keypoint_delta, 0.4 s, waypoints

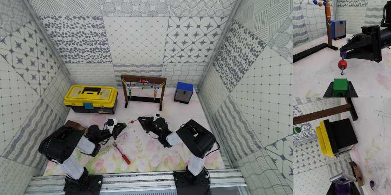R -29 757 436, -76 20 62, 1 96 -29, 16. L -135 744 383, 85 6 53, 53 -1 -85, 16. Camera 876, 1 77 64, 100 -2 0

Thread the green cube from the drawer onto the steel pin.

R500500500500515496500485505 L510503508495501507511500484
